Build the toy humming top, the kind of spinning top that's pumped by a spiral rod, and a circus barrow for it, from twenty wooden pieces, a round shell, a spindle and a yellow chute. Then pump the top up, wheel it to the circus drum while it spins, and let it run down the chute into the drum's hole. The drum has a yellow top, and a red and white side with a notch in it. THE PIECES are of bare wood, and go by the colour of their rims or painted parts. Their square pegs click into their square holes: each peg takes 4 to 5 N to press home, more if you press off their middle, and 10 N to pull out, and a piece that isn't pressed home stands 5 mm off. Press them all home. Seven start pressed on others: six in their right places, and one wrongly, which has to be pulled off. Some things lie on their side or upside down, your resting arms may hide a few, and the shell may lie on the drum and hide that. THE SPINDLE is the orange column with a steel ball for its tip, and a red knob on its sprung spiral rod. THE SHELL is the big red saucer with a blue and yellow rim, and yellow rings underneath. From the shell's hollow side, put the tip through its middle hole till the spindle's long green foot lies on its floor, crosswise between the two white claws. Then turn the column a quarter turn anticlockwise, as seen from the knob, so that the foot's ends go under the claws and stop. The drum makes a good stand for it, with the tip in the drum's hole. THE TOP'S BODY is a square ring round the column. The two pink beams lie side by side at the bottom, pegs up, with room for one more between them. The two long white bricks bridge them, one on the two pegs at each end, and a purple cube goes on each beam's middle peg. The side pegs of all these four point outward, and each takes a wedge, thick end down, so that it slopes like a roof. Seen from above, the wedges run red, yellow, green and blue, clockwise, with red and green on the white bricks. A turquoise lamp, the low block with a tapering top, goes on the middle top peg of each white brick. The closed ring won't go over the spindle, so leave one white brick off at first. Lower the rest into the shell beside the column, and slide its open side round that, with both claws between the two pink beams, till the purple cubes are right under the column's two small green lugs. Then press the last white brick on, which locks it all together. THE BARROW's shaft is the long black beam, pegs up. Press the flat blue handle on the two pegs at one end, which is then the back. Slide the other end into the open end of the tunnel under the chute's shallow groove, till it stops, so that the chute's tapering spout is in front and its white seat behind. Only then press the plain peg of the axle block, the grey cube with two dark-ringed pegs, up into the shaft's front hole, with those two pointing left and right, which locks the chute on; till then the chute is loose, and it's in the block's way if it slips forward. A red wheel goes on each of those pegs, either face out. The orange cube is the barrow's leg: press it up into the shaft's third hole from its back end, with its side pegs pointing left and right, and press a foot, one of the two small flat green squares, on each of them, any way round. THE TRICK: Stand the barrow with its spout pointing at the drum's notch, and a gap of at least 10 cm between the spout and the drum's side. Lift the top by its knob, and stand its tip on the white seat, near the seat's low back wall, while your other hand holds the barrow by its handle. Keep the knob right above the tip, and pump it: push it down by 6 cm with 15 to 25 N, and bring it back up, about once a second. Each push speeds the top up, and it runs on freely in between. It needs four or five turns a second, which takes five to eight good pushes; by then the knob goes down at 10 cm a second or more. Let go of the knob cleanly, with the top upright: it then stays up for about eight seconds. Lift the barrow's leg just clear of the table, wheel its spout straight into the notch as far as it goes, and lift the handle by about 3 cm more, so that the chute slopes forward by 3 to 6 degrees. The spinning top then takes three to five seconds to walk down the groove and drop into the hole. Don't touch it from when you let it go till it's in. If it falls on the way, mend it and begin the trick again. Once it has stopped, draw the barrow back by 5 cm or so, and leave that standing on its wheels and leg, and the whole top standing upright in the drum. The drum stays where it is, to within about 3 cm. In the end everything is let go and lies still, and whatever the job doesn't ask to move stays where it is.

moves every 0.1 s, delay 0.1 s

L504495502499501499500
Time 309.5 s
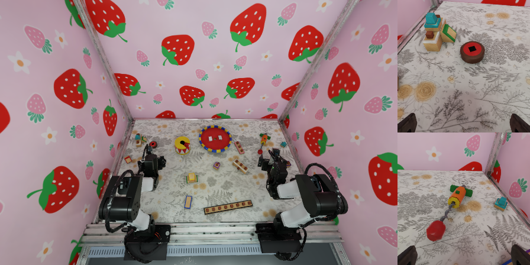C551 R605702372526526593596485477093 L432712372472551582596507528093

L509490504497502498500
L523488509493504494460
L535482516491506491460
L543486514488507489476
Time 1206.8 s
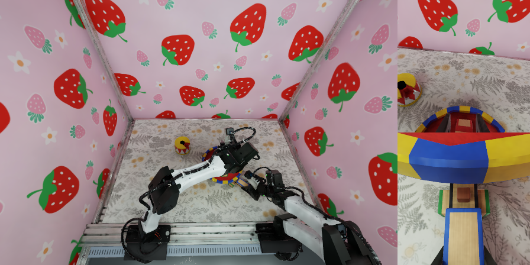C551 R562718333441567545561500580031 L533664370489540591599498513025

L494566496508494511490
L497575495508497510490
L503571494500501511490
L508544494487509511490
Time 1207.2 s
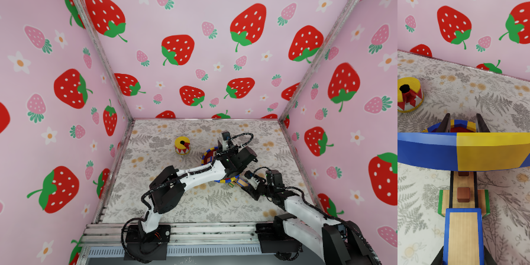C551 R562718333441567545561500580031 L528667371477520595596488526025

L511517496477516512490
L510492491478518509490
L508465487486516503490
L503480489485507502490
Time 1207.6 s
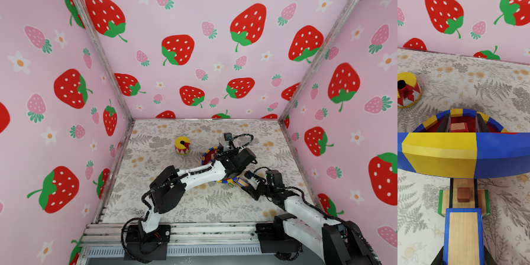C551 R562718333441567545561500580031 L532670370487534593599499514025

L500502492482500503490
L500527496491496506490
L497553498501494510490
L494565496508494510490
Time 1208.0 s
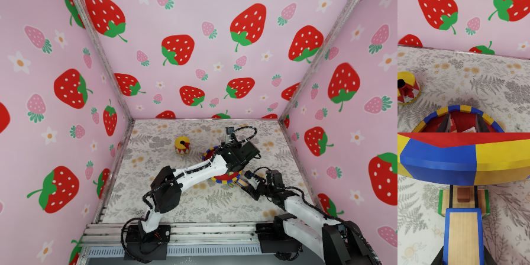C551 R562718333441567545561500580031 L532665370486536592599497516025

L496574495509496510490
L502570494501501511490
L508543495488509511490
L511516496477516511490
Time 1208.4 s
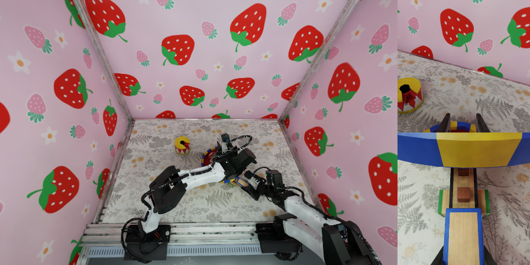C551 R562718333441567545561500580031 L528669371477520595596490525025

L514488495478517509490
L514459494485515504490
L508462495491510501490
L502478494494507501490
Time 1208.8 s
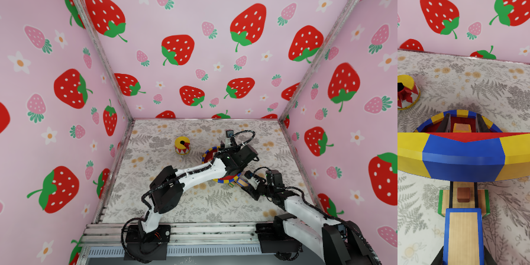C551 R562718333441567545561500580031 L534664371490535593599498512025

L498490494496504502490
L498493496497502501490
L498491496
L499490497
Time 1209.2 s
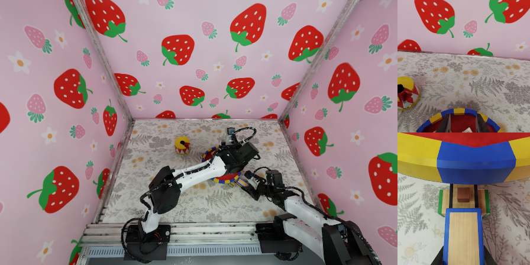C551 R562718333441567545561500580031 L534664370491538592600501510025

L499489498
L500490498
L500492499
L500495500
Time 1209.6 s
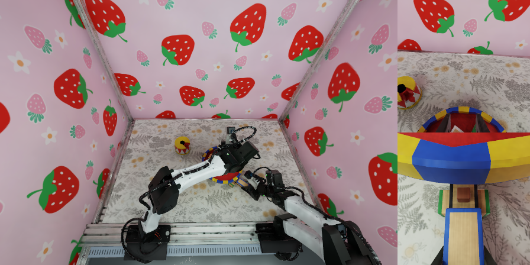C551 R562718333441567545561500580031 L533662369492539592600501509025

L501498500
hold
hold
hold
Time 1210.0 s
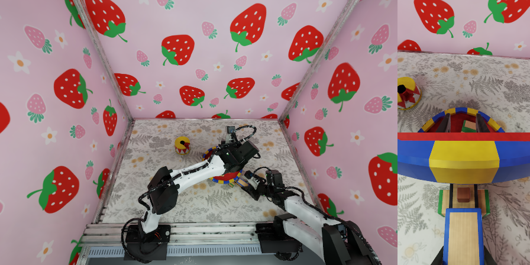C551 R562718333441567545561500580031 L533661369492538592600500509025

hold
L497515497494497501490
L494530494487494503490
L495544497495493506490
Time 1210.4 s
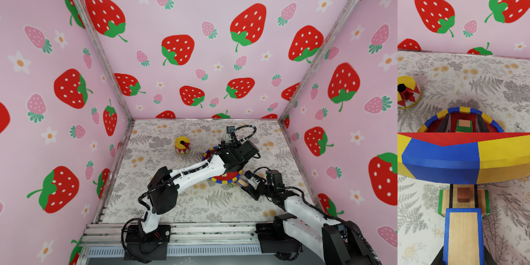C551 R562718333441567545561500580031 L533661369491540591600499510025

L497562500504493511490
L496570500511493512490
L497577499511495512490
L502573497503499513490
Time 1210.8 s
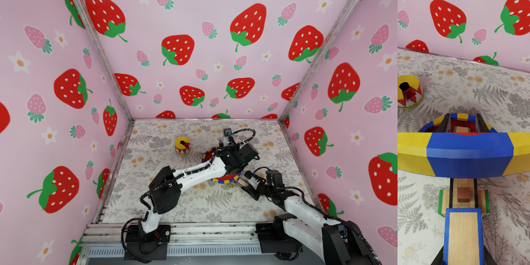C551 R562718333441567545561500580031 L530664370481526595597490522025

L505550498490507513490
L506528500479513514490
L505503495481515511490
L503475491487513505490
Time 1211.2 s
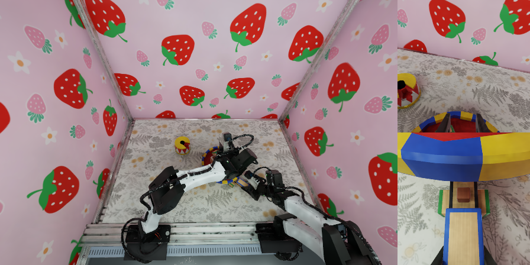C551 R562718333441567545561500580031 L532668370487532594599495516025

L499493492486506505490
L498517495481499507490
L498544499491495511490
L496568502501493516490
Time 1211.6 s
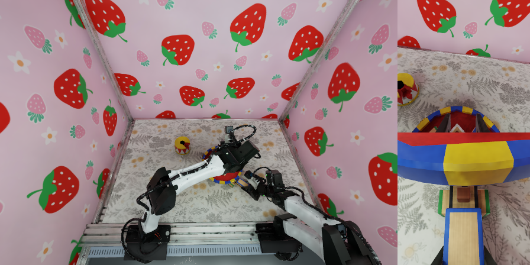C551 R562718333441567545561500580031 L534662368491541591599495512025

L492574501509493514490
L494583499510495514490
L499579497502500515490
L504575495494503517490
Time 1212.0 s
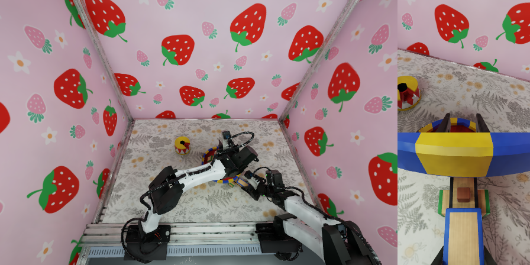C551 R562718333441567545561500580031 L530665371480523595596487523025

L506571495489506519490
L506543496482510517490
L505513497478514514490
L504486494481515509490
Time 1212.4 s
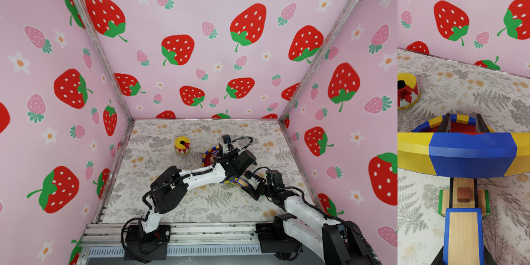C551 R562718333441567545561500580031 L531672370483528594598495519025

L502461490489513503490
L496485491486505504490
L496516495481499508490
L498547499490495512490
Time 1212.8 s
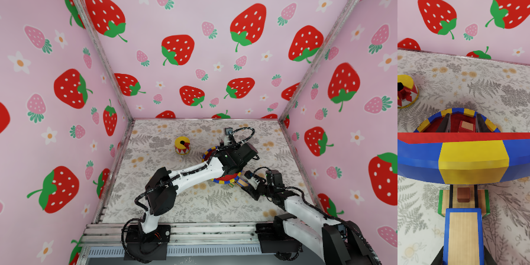C551 R561718333441567545561500580031 L533660368492539592599494511025

L496569502502493516490
L493573500510493514490
L495582499510495513490
L500577497502499514490
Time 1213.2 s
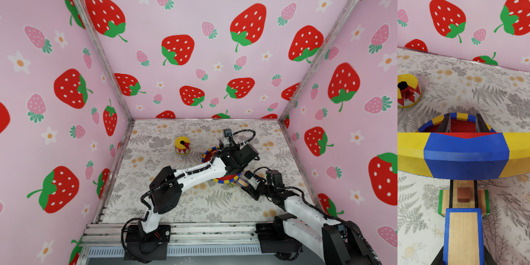C551 R562718333441567545561500580031 L530665370481525595597489522025

L503573496495503516490
L505546497484510516490
L505517498478514514490
L504490494481515510490
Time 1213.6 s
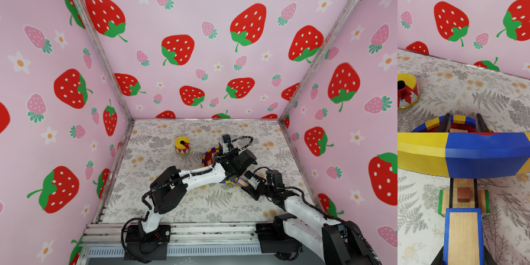C551 R562718333441567545561500580031 L531672370484528595598494519025

L502463490488513504490
L497486491486505505490
L496515495482499508490
L497546499491495512490
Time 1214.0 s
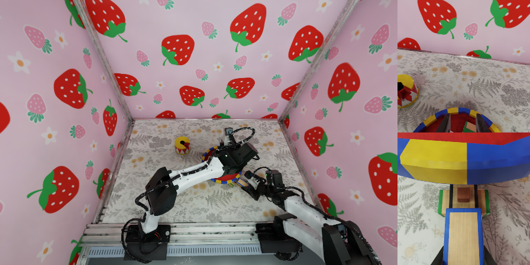C551 R561718333441567545561500580031 L533660368492539592599494511025

L496568502502493515490
L493574501509493514490
L495582499510495513490
L500577497502499514490
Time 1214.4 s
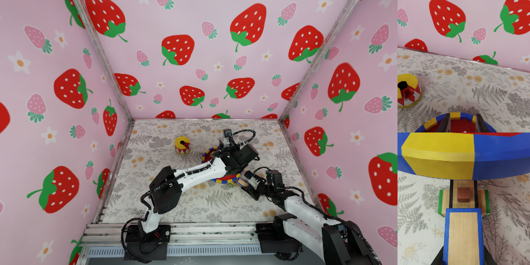C551 R562718333441567545561500580031 L530665371481526595597489522025

L504572495495503516490
L506545497484510516490
L505516498478514514490
L504488494481515510490
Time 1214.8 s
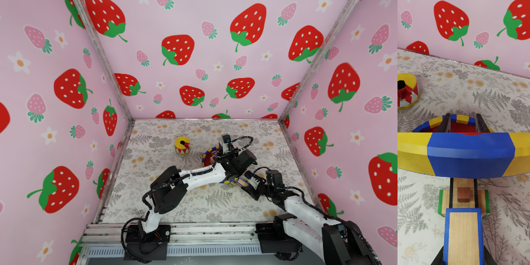C551 R562718333441567545561500580031 L531671370482526595598492521025

L502461490489513503490
L497484491487505504490
L496516494482499508490
L498547499490495512490
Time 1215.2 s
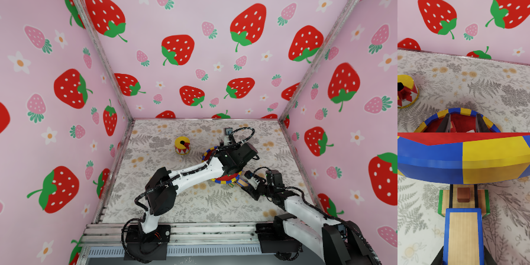C551 R562718333441567545561500580031 L533661368492537592599494511025

L496568502501493515490
L493573501509493513490
L495581499511495513490
L499576497503499514490
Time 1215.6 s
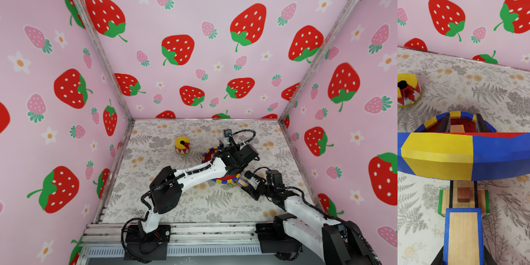C551 R562718333441567545561500580031 L530665370481526595597489522025

L504571495496503516490
L506543497484509515490
L505514499478514513490
L504486494481515509490
